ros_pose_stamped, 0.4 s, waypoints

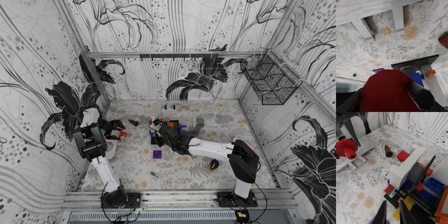R 313 123 171, 65 55 -53, 65 -76 -1, 21. L 348 356 115, 0 -61 -79, 97 -20 15, 74. Camera -129 58 895, 64 0 -77, -1 -100 -1
right_pose: {position: {x: 0.3130, y: 0.1228, z: 0.1711}, orientation: {x: -0.822, y: -0.300, z: -0.454, w: 0.169}}
right_gripper: {position: 0.0210}
left_pose: {position: {x: 0.3481, y: 0.3563, z: 0.1152}, orientation: {x: 0.749, y: 0.580, z: -0.197, w: 0.253}}
left_gripper: {position: 0.0736}

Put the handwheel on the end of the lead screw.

right_pose: {position: {x: 0.3129, y: 0.1229, z: 0.1711}, orientation: {x: -0.822, y: -0.300, z: -0.454, w: 0.169}}
left_pose: {position: {x: 0.3725, y: 0.2786, z: 0.0949}, orientation: {x: 0.582, y: 0.676, z: -0.377, w: 0.252}}
left_gripper: {position: 0.0333}
